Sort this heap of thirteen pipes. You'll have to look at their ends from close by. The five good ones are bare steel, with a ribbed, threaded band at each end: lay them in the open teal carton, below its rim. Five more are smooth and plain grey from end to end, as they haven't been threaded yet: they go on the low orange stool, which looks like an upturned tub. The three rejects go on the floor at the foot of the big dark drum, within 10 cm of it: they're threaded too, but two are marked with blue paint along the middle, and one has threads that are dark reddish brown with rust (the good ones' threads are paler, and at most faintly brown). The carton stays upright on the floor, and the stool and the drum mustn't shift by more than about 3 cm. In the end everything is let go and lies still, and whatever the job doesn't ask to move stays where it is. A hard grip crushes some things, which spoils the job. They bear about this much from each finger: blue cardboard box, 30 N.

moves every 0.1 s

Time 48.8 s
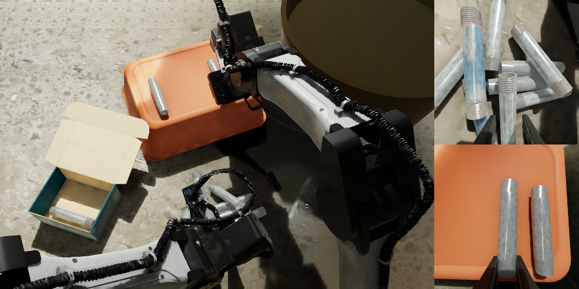C559 R507650377479584551592500539020 L505671302513585552590468530029

R501505504 L501507504
R500506504 L502508504
R501505504 L500507504
R501503504 L499505503
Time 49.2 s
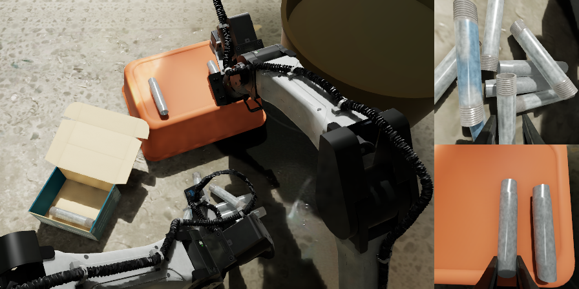C559 R507652378479584551592500539020 L505673302513585552590468530029

R501501503 L499502503
R501500503 L498502503
R501499503 L498502503
R501499503 L498502502
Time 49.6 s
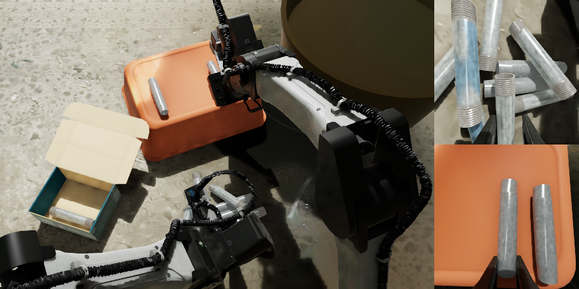C559 R507652378479583551592500539020 L506673302513584552590467530029

R501500502501500500514 L498502502500500501471
R501500501501500500509 L498502501500500501471
R501501500500500500508 L499500501500500500482
R502502498 L499500501500500500482
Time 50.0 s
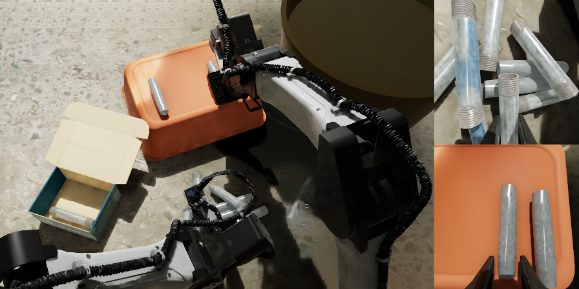C559 R507651379478582553592500539029 L506673302513584552590468530019

R502502497 L499500501500500500482
R502502497
R502502498
R502502497
R502502497
R501502497
R501502497
R500502497
R500502497
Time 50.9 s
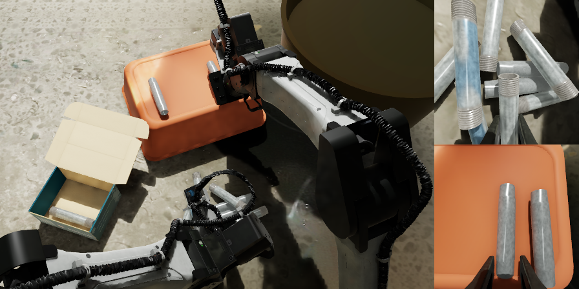C559 R507652379478582552592500538029 L506673303513584552590467530019

R500502498
hold
hold
hold
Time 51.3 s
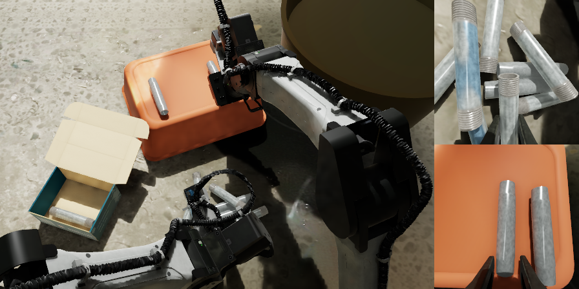C559 R507652379478583552592500538029 L506673303513584552590467530019

hold
R500486499501500500500 L501490497500501500490
R501473498502500500500 L503479495501502499490
R506471487500500500510 L496466494499500498490
R511467478500499501510 L490454494497497497490
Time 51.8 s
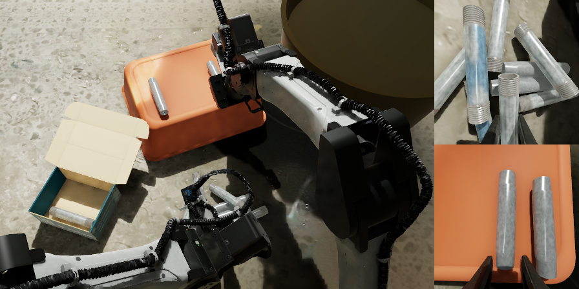C559 R508652376480585548592500539035 L503671302512585551590469530019

R512466477501499502506 L492454496497497496490
R512467470502499502500 L483462500495493495490
R509472467504499502500 L471472502493490496490
R506478461503498502500 L463475504492487497490
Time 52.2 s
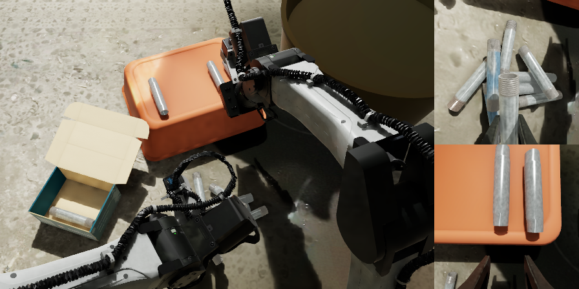C559 R514649366482587545592500538038 L496661303510586551587468537019

R502478474505498503500 L475479500493490496490
R498478477506499503500 L475482500494490496490
R498481473506499502500 L473483502493490495490
R499484466505500501500 L466480507494487494490
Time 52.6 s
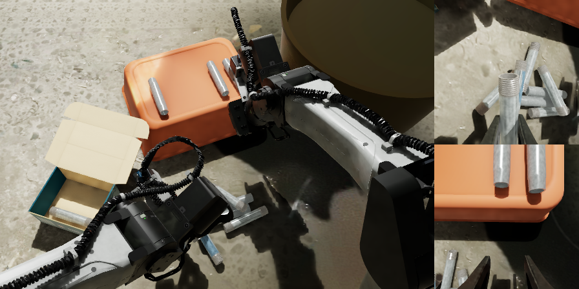C559 R518650357483589543592500538038 L487659305505588548582469548019

R496480477507500502500 L476482504495491494490
R491480478507501502500 L477484502495493495490
R490484474506502502500 L474486503494492496490
R490489466505503502500 L466485507495489496490
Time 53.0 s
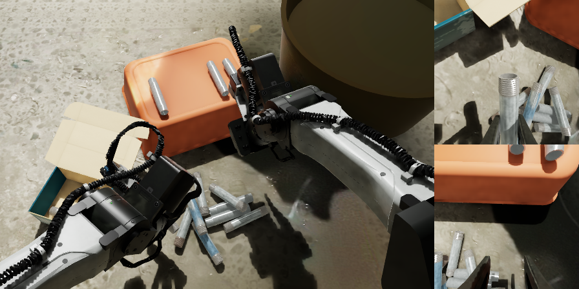C559 R518651344483590540591499540038 L473657308499590543572471563019

R492486476506503502500 L477484504496493496490
R489485477506503502500 L480483505497495495490
R487486475506504502500 L478481507497494494490
R484491466504503502500 L470479511497491494490
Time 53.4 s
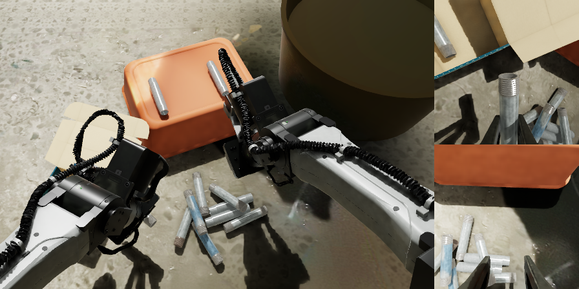C559 R515651333483590539591499541038 L462656310494592538562474574019

R487489476505503502500 L481480507499494494490
R487490477505504502500 L483481507499495494490
R485492474504505502500 L480483508498494494490
R480495466503504501500 L470482512498490495490
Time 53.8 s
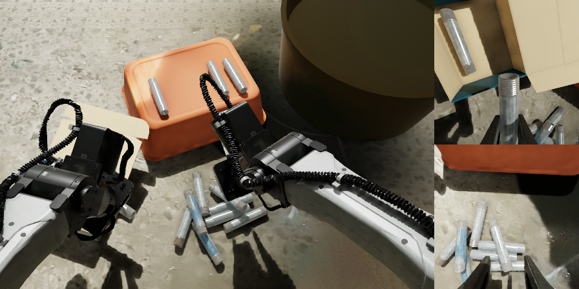C559 R510652323483591539591499542038 L451654312492593535552475581019

R485492476503505502500 L481485510499494496490
R485494477502506501500 L482490509498495496490
R484497475502506501500 L479492509497494495490
R479500469501505500500 L471490513497491495490
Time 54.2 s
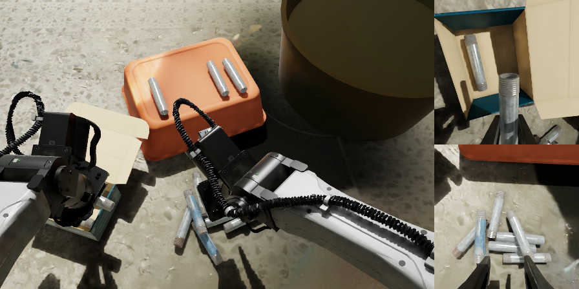C559 R503654314483591538591499542038 L440654315488595530542477588019

R485499475501505500500 L480489512499494496490
R488500482501507501500 L487492512500496497490
R491503487501507501500 L490496511500497497490
R489506486500506500500 L489497513500496497490
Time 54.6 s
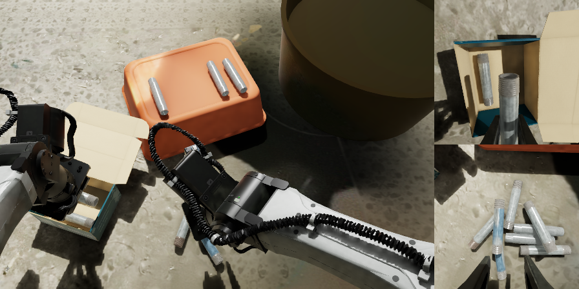C559 R498654308482591538591501541038 L433655316486596525534481592019

R489508487500505499500 L490496514501496497490
R492507491500505499500 L494492515503497498490
R496506497501505500500 L499493515504499498490
R499505500502504500500 L502495516505500498490
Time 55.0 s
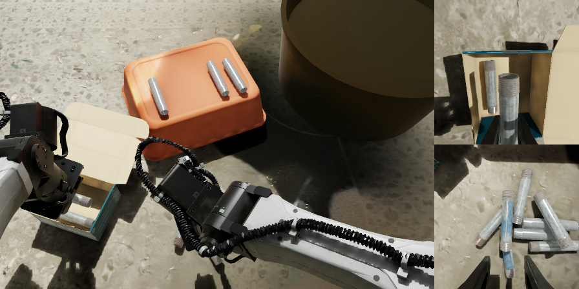C559 R496658304484592535592500540038 L430657316485597521531484594019

R499506501503503500500 L503496516506500498490
R498507502503503501500 L503498516506500498490
R496506504504503502500 L503500514505500498490
R494505504504502502500 L503503512504500497490
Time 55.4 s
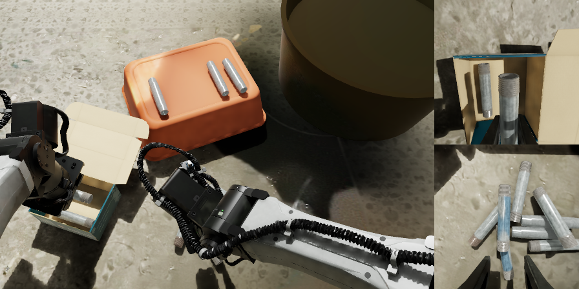C559 R497661304486593534592499539038 L429658318485596523531482593019

R494501505504502502500 L503502509503500497490
R494499505504502502500 L504500508503500497490
R495497504505502502500 L504498508504500497490
R495497504505502502500 L505498507503500497490
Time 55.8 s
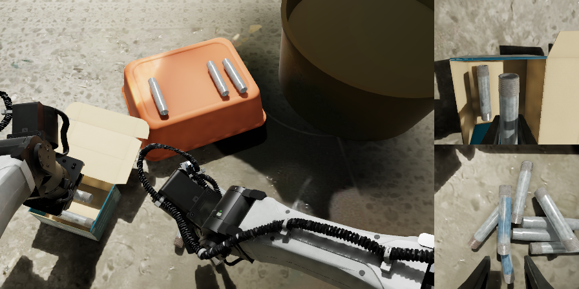C559 R496662304486593535592499539038 L429659318485596524530482594019

R496497503504502502500 L505498506503500497490
R496496503504502502500 L505497506503500497490
R496496503503502502500 L505497506503500498490
R498497502503501501500 L504497505502500498490
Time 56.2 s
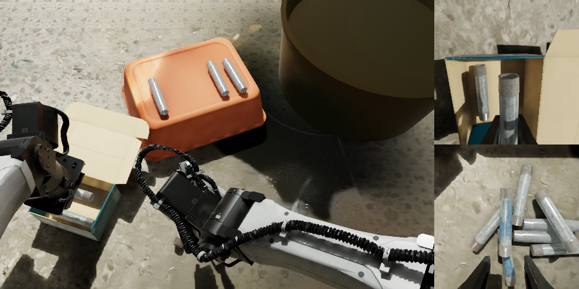C559 R495662305485592537593499538038 L429659319486596525530480593019

R499498501 L503497504
L502498503
R500498500 L501498503
R500498500 L500497503
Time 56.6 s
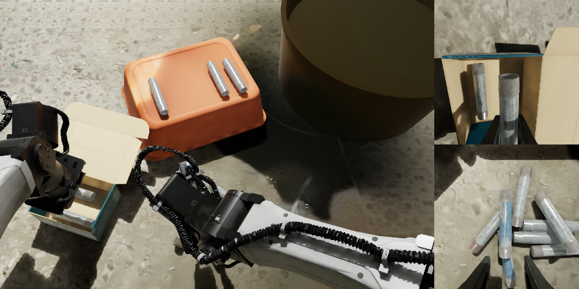C559 R495662305486591538593499537038 L430659319487596525530479593019

R499498500 L500498502
R499498500 L500498502
R499498500 L499498502
L499498502
R499498500 L499498502
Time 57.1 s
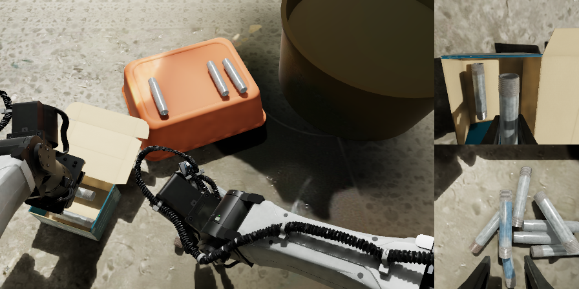C559 R495662305486591538593499537038 L430658320487596526530479593019

L500498501
R499498500
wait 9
R499506500 L502509501
R497514500 L505518503
R497520501501500500500 L506531506
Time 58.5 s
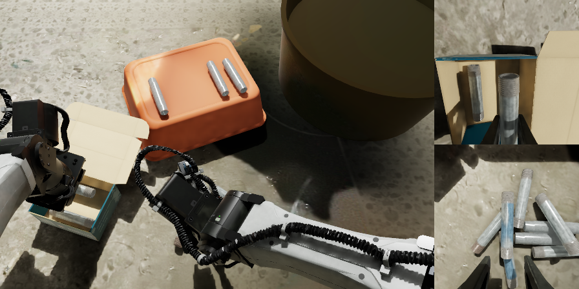C559 R494661305484591539593500538038 L430659321487595527529478593019

R499528501 L507543505499500500490
R501530501 L505542503
R501529502 L504534504
R501524502 L503524506
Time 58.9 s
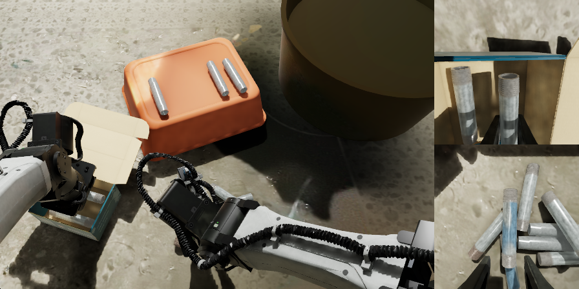C559 R494666305483590540593501538038 L431670323488596525529479593019

R502522502 L502520505
R503521501 L502518501
R504521501 L502517498
R504519500 L502514495
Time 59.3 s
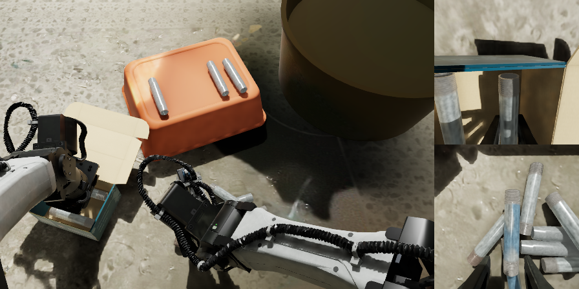C559 R493669306482590540593501538038 L431673325488595528529477593019

R505517500499501497500 L502512494
R506515499499501497500 L502511493
R506515499499501497500 L502510492
R506515499498501497500 L502511491
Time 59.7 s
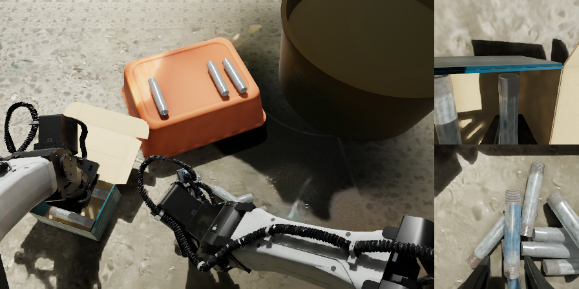C559 R493669306482590541593502538038 L432673326488595528529476593019

R506514499498501497500 L501511491
R506512499499501497462 L501509492498501501514
R505508500499500498462 L499505496499500501509
R502504501500500499481 L499501499500500501507
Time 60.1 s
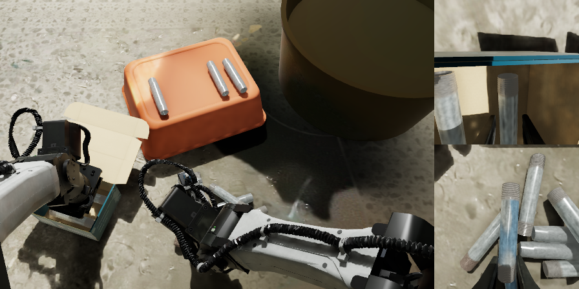C559 R494672305484590540593500538020 L432676324488596527529478593029

R502503500499500499480
R501503499499500499480 L500501498
R501503499 L500501498
R501503499 L500501498
R499491500500500500490 L497489499500500500500
R497480501 L495477499501499500500
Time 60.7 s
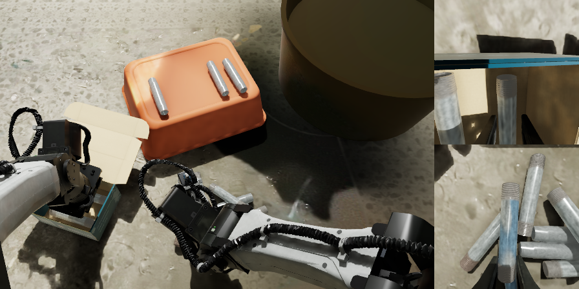C559 R494672305484590540593500538020 L432676324487596527529478593028

R506467503500498500490 L496458495501499498500
R515454506 L497439492502500497500
R526456512501497499490 L508437490500503497512
R534462516501496499490 L520448485494506496512
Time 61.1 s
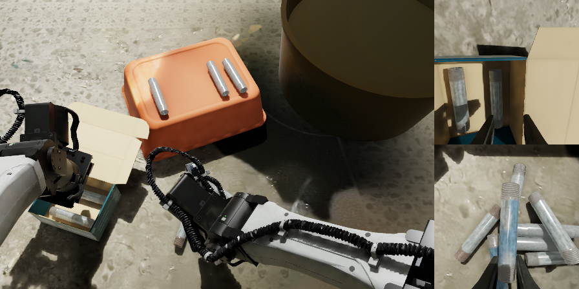C559 R500665308487591540593497537020 L432660325487594532529473592036

R538474516500494497490 L531463479488509496506
R528481508499494498490 L528476479488508496500
R527483508500493498490 L531482481488506496500
R528484510501492498490 L535487484488505496500
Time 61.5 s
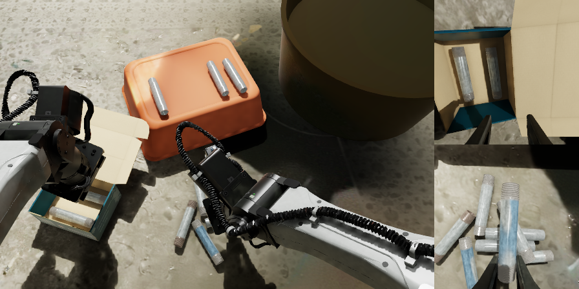C559 R508662314490591541592493538020 L439653323490596526537479591039

R535483516502493498490 L543486488488506496500
R525484512502493500490 L531491489490504497500
R523484512502492500490 L530494489489502497500
R524484513502492500490 L533495489489503497500
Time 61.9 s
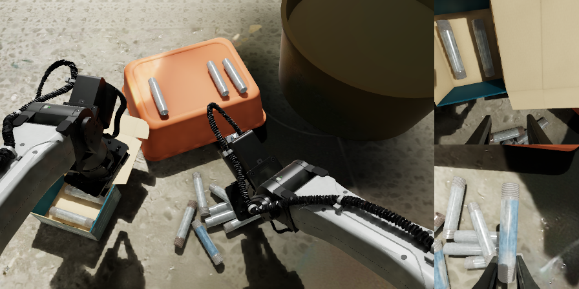C559 R520661320493591541591489540020 L452651323493598520544485589039

R531483519503493500490 L543494492489505497500
R522483515504493501490 L532494492491503497500
R519482515505492501490 L531496491490502496500
R520482517505491501490 L534497491489503496500
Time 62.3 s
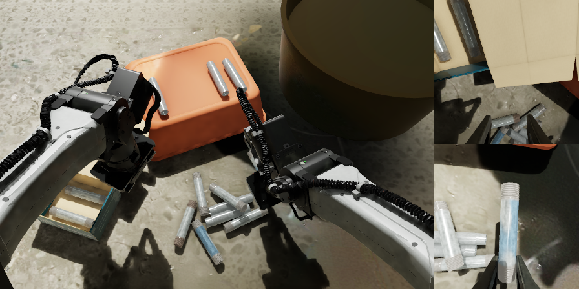C559 R531662325496592540590485542020 L463651325495599515549489586039

R527481523506492501490 L544497492488505495500
R519481521506493502490 L536497491489504495500
R517481523507492502490 L533498489489503495500
R517481527507491502490 L534500489488504496500
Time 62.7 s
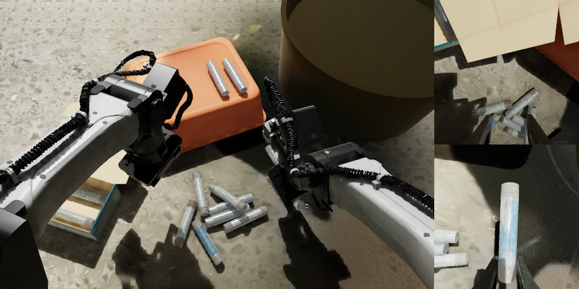C559 R541662329499592540588482544020 L475651326499599510555492583039

R525482533508492502490 L543501490488506496500
R517481531508493502490 L534501490489504496500
R516481532509492502490 L532502489488504496500
R517481534509491502490 L532503489488504496500
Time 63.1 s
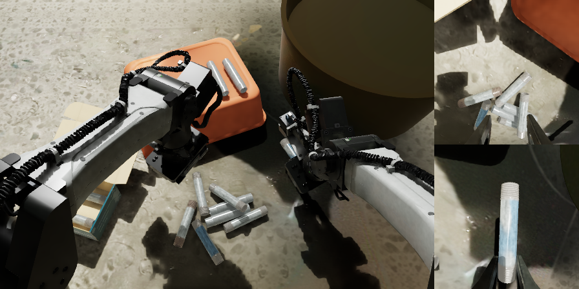C559 R549663333500592539587480545020 L486653327502600505560494580039

R525482537509492501490 L540506490488506495500
R519482533509493501490 L532505488488505496500
R514484531510492501490 L525507488488503497500
R510485529510492501490 L519507491489502497500
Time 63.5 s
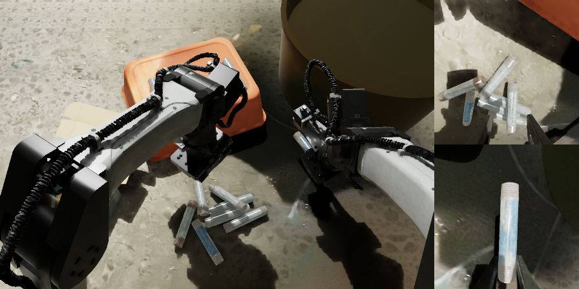C559 R559665340501592540585478548020 L498657328506600500565496576039

R512487529509493501490 L517509491490502498500
R511485529509494501490 L516508490490502498500
R508483528510494502490 L514506491491502498500
R502484525510495503490 L509504492493501498500
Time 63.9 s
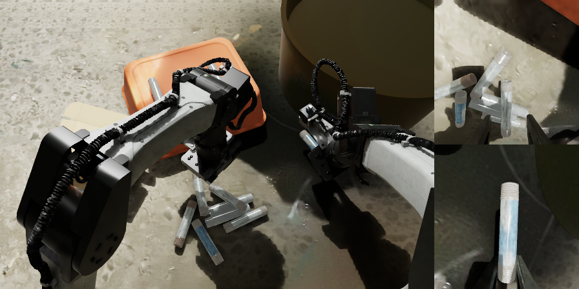C559 R563667343502592540583476550020 L502661329506600496567499574039

R499485523509495503490 L505504492493500498500
R496487521509496503490 L503505492494500498500
R496489520508496503490 L503508492494500498500
R496490519508497503490 L502511492494500498500
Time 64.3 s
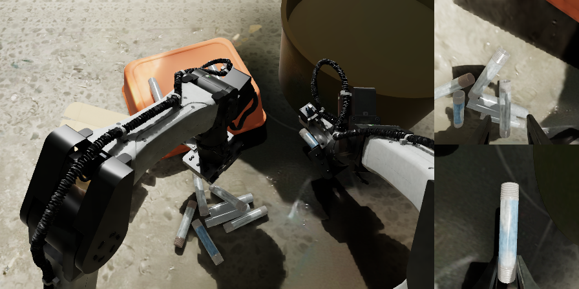C559 R564669345502591542582475551020 L503662329507600496567499574039

R496491518508497503490 L502513492494500499500
R496490516507497504490 L501511492494500499500
R496488514507497504490 L502507492495500499500
R496488512506497504490 L502505492495500498500
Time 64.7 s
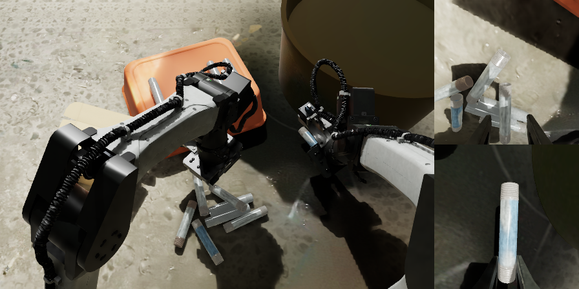C559 R564669346502590543582474551020 L503664329506600495567499574039

R496487511506497504490 L501504492495500499500
R496488510506497504490 L501503492495500499500
R496488510505498504490 L501503492495500499500
R497488510505498503490 L501503492495500499500
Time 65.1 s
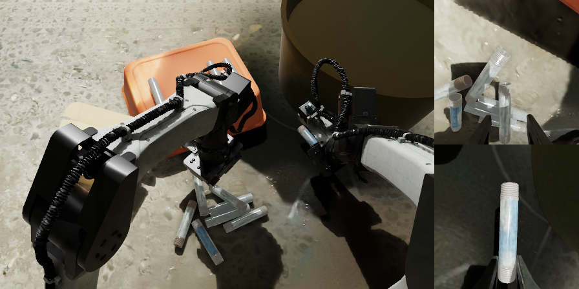C559 R563669347499590544582475551020 L503664328507600494567499574039

R497489508504498502490 L500502493495500499500
R499489508504499501490 L499502494496500500500
R500490507504500500490 L498501495
R501491506503500500490 L497500496
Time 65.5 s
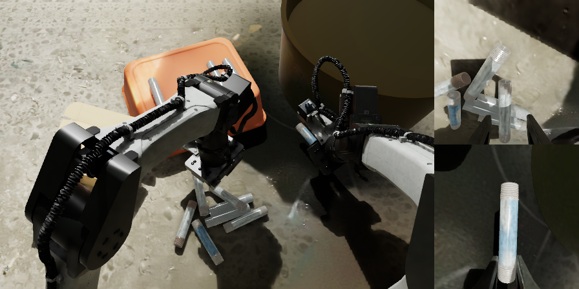C559 R562668348497589545582476552020 L504665327509599492567500574039

R501493504 L496499497
R501494502 L497499498
R500496500 L497499499
R500497499
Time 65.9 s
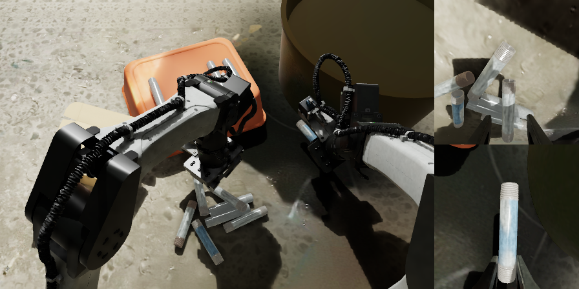C559 R562667349497588547582475552020 L503665326508599490567502574039

R500498499
hold
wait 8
R503496497 L502502499
R506490495501501501490 L503505498
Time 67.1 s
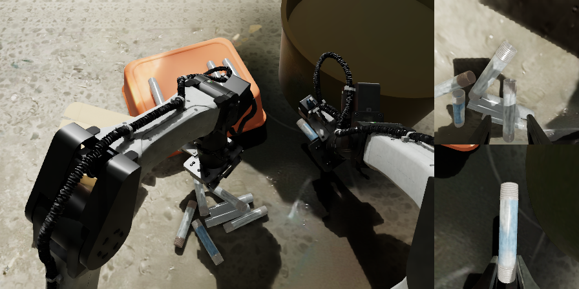C559 R563666349497588548582475551020 L503665326508599490567502574039

R507499497 L503510497500501499500
R506510499 L504515497
R502516499 L504519497500502499500
R499517499 L505520499
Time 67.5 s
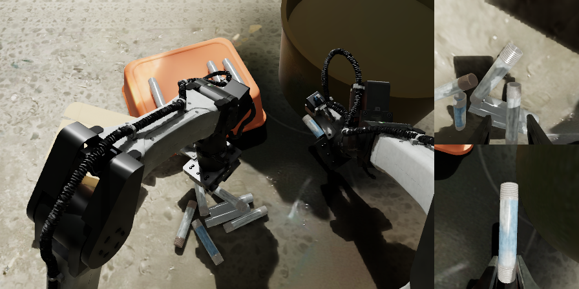C559 R565663350498586550583473549020 L503667325507599489567504574039

R499517498497499502490 L506518501502502497500
R499518497497499502490 L507516502502502497500
R499518497497499501490 L507515502502502497500
R499518497497499501490 L507514502502502497500
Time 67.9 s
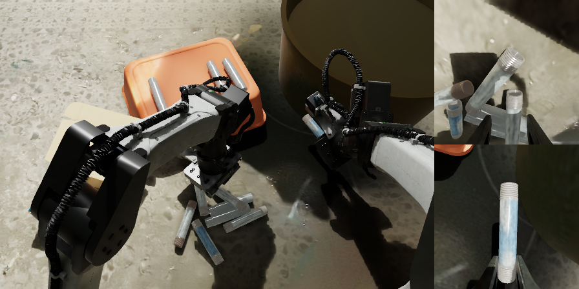C559 R565664350497586551583474550020 L503671325507599488567504574039

R498516496497499501490 L506513501502502497500
R499511497 L506512501502502497500
R501513501 L506511501502502497500
R503517505 L506511501502502498500
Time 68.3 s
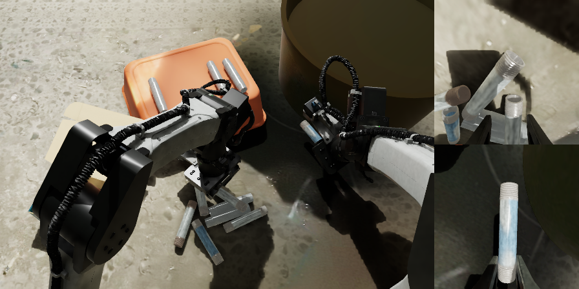C559 R565669349496587548582475551020 L503673325507599489567504574039

R504521505 L505511500502501498500
R503519504 L505511500502501498500
R502513505 L505510500501501498500
R502508506 L505509501502501498500
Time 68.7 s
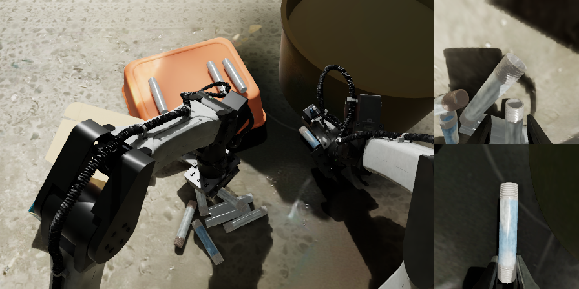C559 R566675350496588548582476551020 L503674325507599488567504574039

R501504504 L505508501502502498500
R501502502 L505506501502501498500
L505506500502501498500
L505506500502501498500
